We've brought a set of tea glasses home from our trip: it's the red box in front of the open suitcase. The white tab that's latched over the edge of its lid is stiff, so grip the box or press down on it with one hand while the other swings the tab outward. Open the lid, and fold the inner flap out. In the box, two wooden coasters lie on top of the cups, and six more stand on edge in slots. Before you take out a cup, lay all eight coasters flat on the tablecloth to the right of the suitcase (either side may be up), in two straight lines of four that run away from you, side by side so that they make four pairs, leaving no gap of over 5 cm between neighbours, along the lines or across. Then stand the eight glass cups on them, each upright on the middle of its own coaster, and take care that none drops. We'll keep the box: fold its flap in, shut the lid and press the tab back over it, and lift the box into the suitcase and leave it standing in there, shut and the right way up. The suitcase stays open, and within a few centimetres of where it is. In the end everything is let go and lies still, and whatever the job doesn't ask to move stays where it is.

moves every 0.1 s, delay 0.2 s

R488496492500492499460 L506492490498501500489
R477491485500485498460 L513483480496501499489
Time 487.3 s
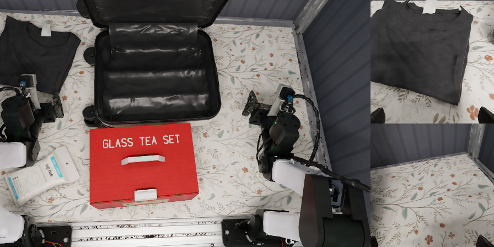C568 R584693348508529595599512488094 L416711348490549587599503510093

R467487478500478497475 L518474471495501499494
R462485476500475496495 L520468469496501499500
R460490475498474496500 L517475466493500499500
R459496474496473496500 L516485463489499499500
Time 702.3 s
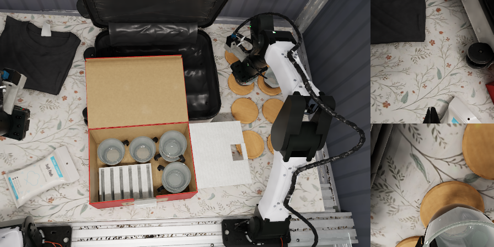C568 R567708370490598516585500553006 L422679319513583554597500478000

R499509502
R499509502
R499508502
R499506502
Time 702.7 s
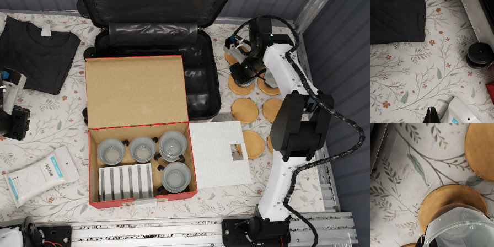C568 R567711370490598516585500553006 L422679319513583554597500478000

R499503502
R499502501
R499501501
hold
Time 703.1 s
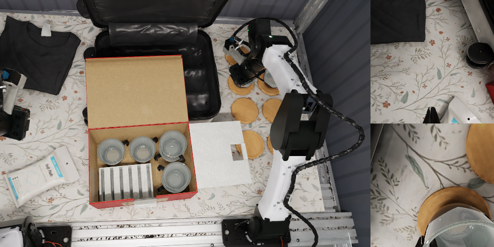C568 R567712370490598516585500553006 L422679319513583554597500478000

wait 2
R499501500499501500521
R499501500499501500521
R500501500499501500517
hold
R500497501
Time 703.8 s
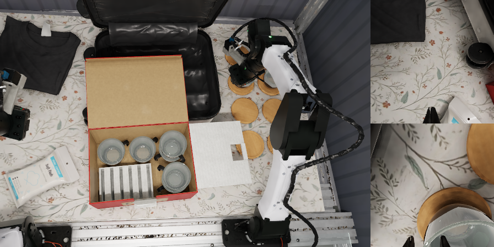C568 R567713370490598516585500553026 L422679319513583554597500478000

R500496502
R500489501
R501482500
R500477498
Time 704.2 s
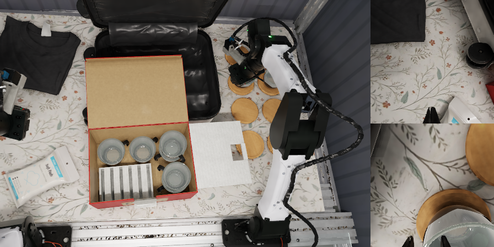C568 R567712371490598517585500553026 L422679319513583554597500478000

R500475496
R499468492
R497461489
R490462479
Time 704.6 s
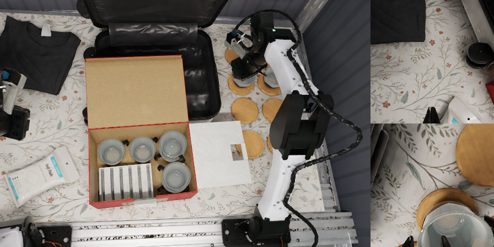C568 R567706373490598518585499553026 L422679319513583554597500478000

R484465470
R477466462498501500500
R472465460
R473466461501502499500
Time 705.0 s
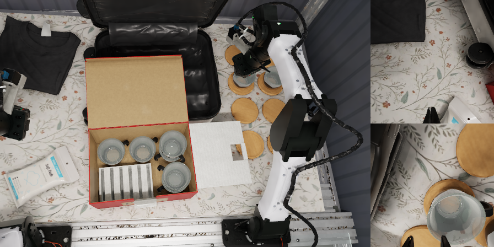C568 R565698369490598516586500552026 L422679319513583554597500478000

R475469462501503499500
R477473462500504499500
R477475461500504499500
R476478460500504499500
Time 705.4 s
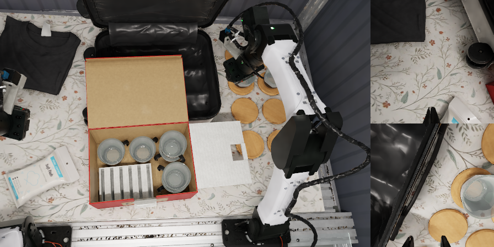C568 R555689358489598516586501552026 L422679319513583554597500478000

R476480459500504499500
R475483459501504499500
R476486460501504499500
R476490460501504498500
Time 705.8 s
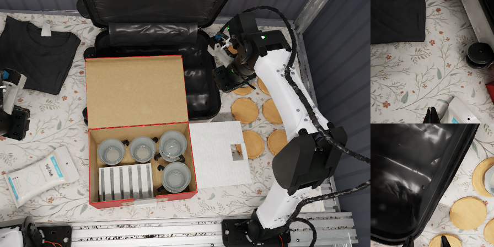C568 R547683347489598516587501550026 L422679319513583554597500478000

R475492462501504499500
R476495462501504499500
R476496463502505499500
R477497464502505499500
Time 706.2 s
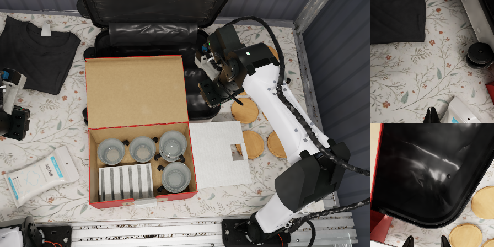C568 R537681335490598515587502549026 L422679319513583554597500478000

R476498465503505499500
R476500467503505499500
R476502467504506499500
R476503468504506500500
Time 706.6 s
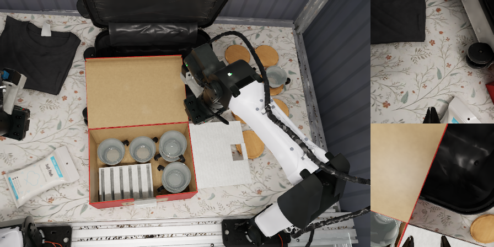C568 R528681323491599514588501548026 L422679319513583554597500478000

R477502469504506500500
R479501472504506501500
R482501476504506500500
R486500480504505500500
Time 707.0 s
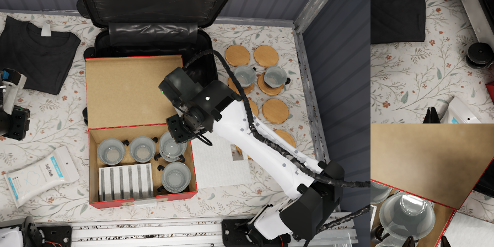C568 R518684312492599514589501546026 L422679319513583554597500478000

R493499489504505500500
R496499491504504500500
R497500492504503500500
R496500490504502500500
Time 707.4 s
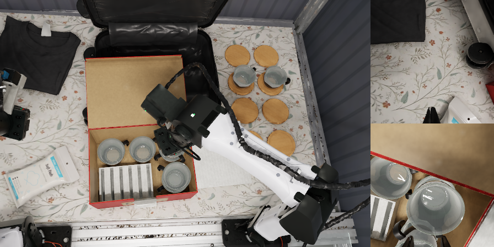C568 R512684305492599514590501544026 L422679319513583554597500478000

R496500491504501500500
R498499493504501500500
R499499494504501499500
R499499494503501499500
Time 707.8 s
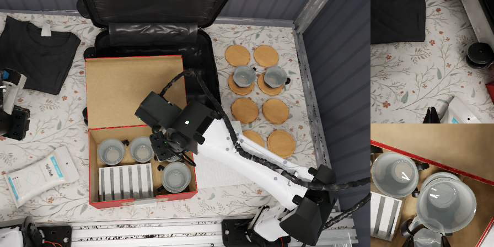C568 R510685302492599515591501542026 L422679319513583554597500478000

R498500493503501499500
R500500496503501499500
R502500498503501499500
R503500500503501499500
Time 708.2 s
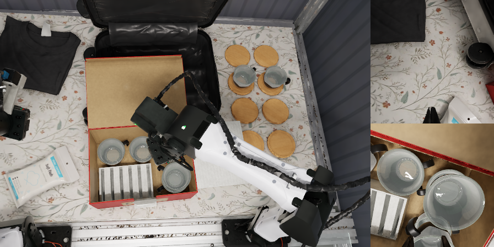C568 R508685300492598515591501542026 L422679319513583554597500478000

R503500500503500499500
R503500500503500499500
R504500500503500499500
R503499500
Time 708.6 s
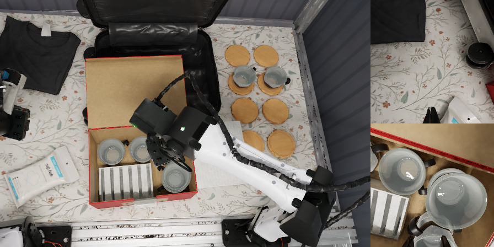C568 R508685300492598516591501541026 L422679319513583554597500478000

R503498500
R501496501
R501497500
hold
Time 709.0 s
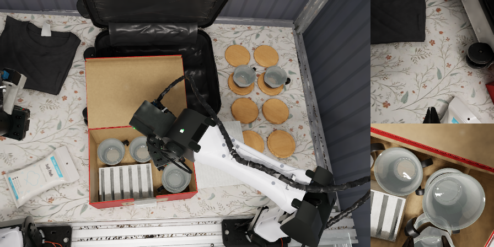C568 R509686300494598517591499541026 L422679319513583554597500478000

hold
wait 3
R497509506
R494517512
R494517512
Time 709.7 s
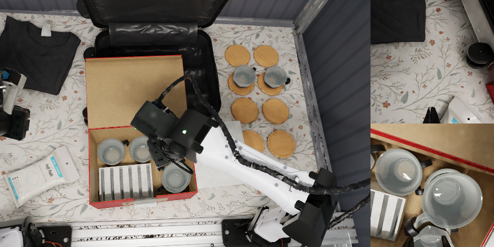C568 R509685300493598518591499541026 L422679319513583554597500478000

R494521513
R495522513
R496523512
R496519510
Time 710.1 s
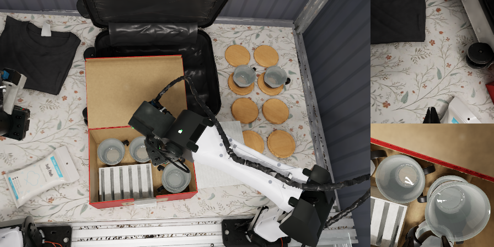C568 R507688302492598519591500541026 L422679319513583554597500478000

R497517507
R498515506
R500516505
R500517504
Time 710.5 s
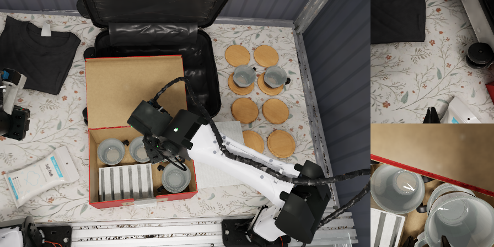C568 R506692303492598519591500541026 L422679319513583554597500478000

R500518504
R500518504
R500514504
R500511504
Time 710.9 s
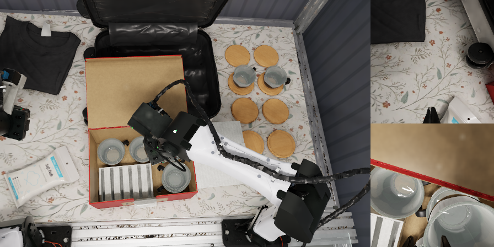C568 R506695304492598519591500541026 L422679319513583554597500478000

R500508504
R501508504
R501508503
R502509503
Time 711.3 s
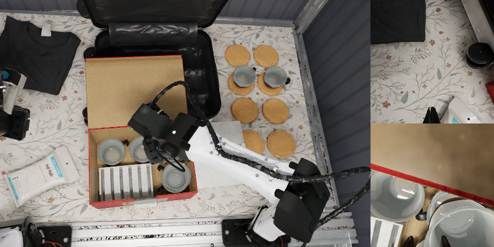C568 R506696304491598520591500541026 L422679319513583554597500478000

R501507502
R500504501
hold
hold
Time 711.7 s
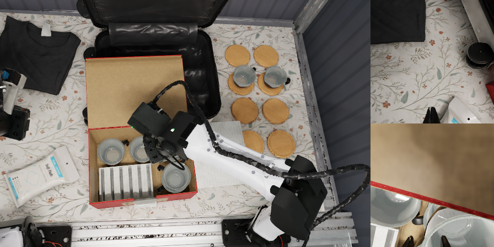C568 R506698305493598519591499541026 L422679319513583554597500478000

hold
hold
R500500500500500500473
R500500500500500500473
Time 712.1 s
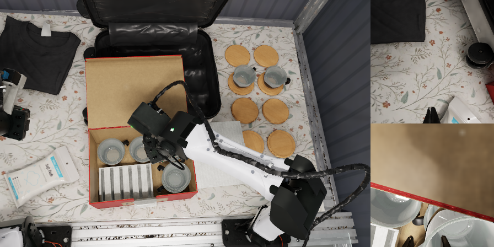C568 R506698305493598518591499541026 L422679319513583554597500478000

R500500500500500500489
R501500500500500500494
R501500500500500500494
R501500500500500500494
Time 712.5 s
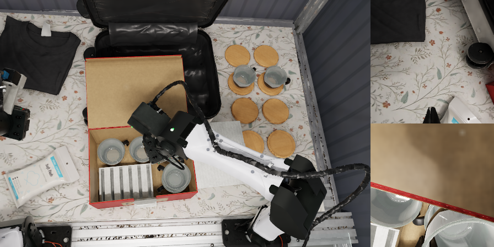C568 R506698305492598518591499541006 L422679319513583554597500478000

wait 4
R500485500
R499470499
R498456501
R497447502
R503448503501499499494
R510451504
R516455507499498496494
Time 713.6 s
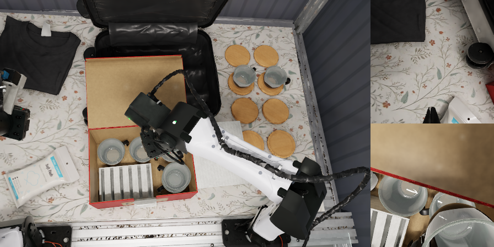C568 R504687306490598519591501541006 L422679319513583554597500478000

R519458509498498496494
R527467511498497496494
R534474512498497496495
R540485512498498497494
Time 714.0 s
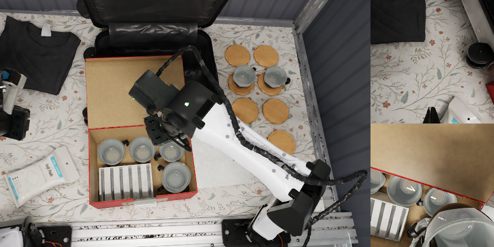C568 R507673310491598520591500542006 L422679319513583554597500478000

R542488512
R541490511
R541491510502498502494
R539494511503498503494
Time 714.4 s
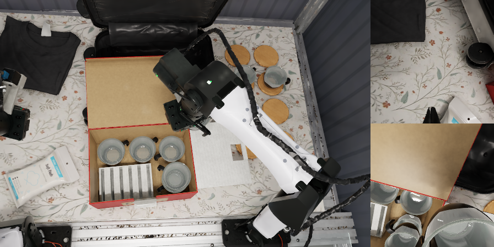C568 R520671317496598517592497540006 L422679319513583554597500478000

R536497513503498503494
R534499515503498503494
R533500516504498503494
R533500516504497503494
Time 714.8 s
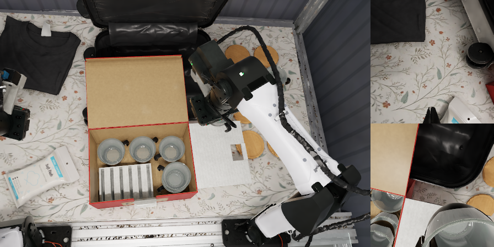C568 R535672321497599515593497538006 L422679319513583554597500478000

R534500515505497503494
R533499516505497503494
R533500516505497503495
R533499517505497503494
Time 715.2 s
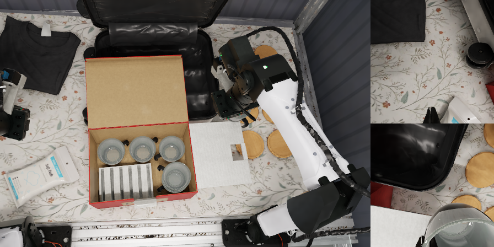C568 R548676326496599514593498536006 L422679319513583554597500478000

R533500518505497503494
R533501518505497503494
R532503518504497502494
R532507518503497502494
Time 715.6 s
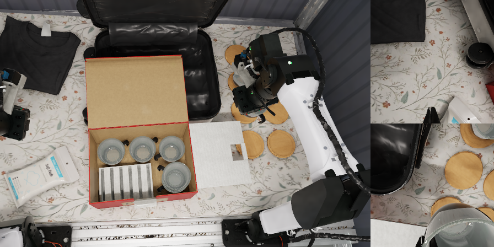C568 R561679332495599516594499534006 L422679319513583554597500478000

R532509519502497502494
R532511520502498502495
R533510520502498502495
R532509521503497501494
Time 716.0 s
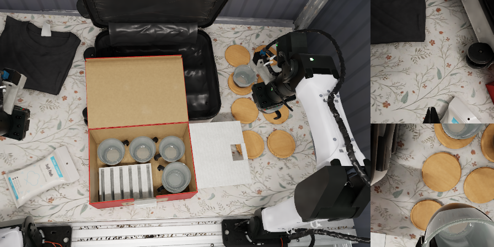C568 R574682336495599516595500532006 L422679319513583554597500478000

R532508522504497501494
R531509523505496501494
R531510523505495501494
R523516518505494500494
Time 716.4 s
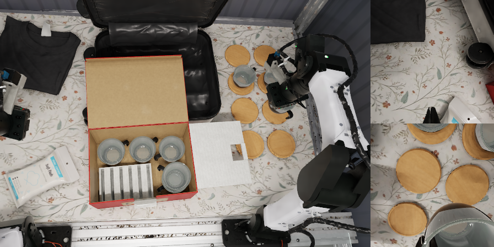C568 R587688340494599514595501531006 L422679319513583554597500478000

R514518515505493500495
R506518511505493500494
R500512508503495501494
R498512507503496501495
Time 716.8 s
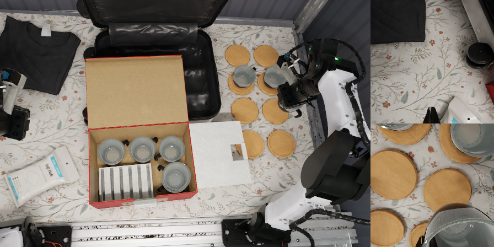C568 R596695344495599516594500533006 L422679319513583554597500478000

R497510507503498501495
R497511506502498502495
R497509506
R497508506
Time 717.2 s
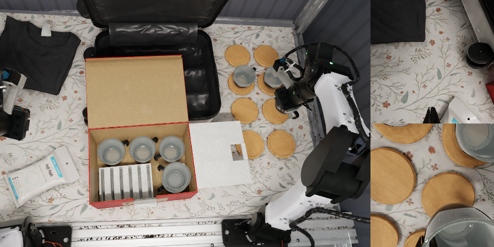C568 R596700344494599516593499537006 L422679319513583554597500478000

R497508504
R497508504
R498508504
R498505504
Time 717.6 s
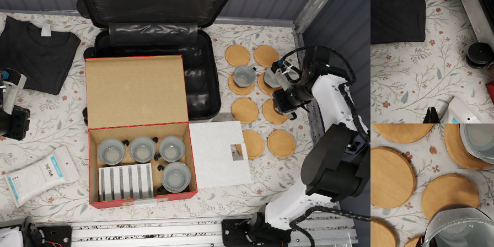C568 R596703344494599516593500537006 L422679319513583554597500478000

R498502504
R497500504
R497499504
R497499503
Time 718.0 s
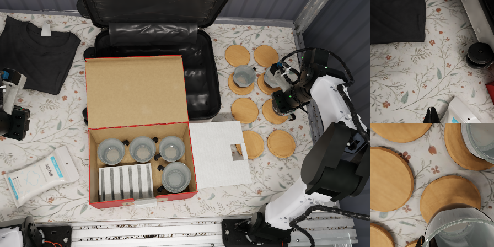C568 R596705345494598516593499537006 L422679319513583554597500478000

R496499502
R497499502
R498499502
R499499502
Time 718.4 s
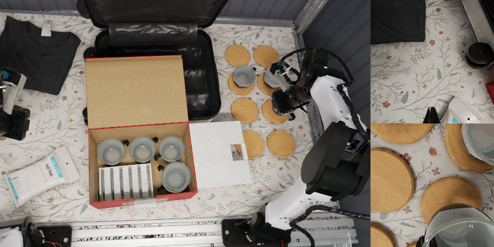C568 R596705345493598517593500537006 L422679319513583554597500478000

R499499502
R500499502
R500498502
R501498501
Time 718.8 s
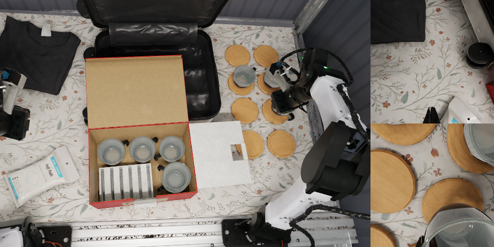C568 R595705345492598517593501538006 L422679319513583554597500478000

R501498502
R501498502
R500498502
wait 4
R501505501
R501510502
R501513503
R500513502
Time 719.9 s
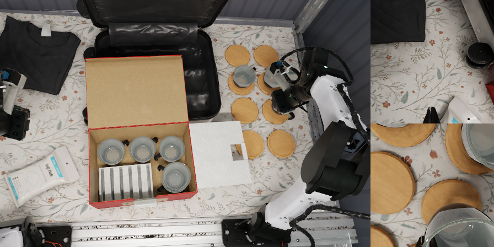C568 R595705346492598517593501538006 L422679319513583554597500478000

R500511500
R500512498
R499514496
R499516495
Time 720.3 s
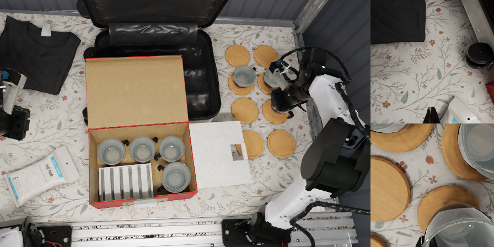C568 R596707348493598519593500538006 L422679319513583554597500478000

R498515494
R499511495
R499508495
R499507495
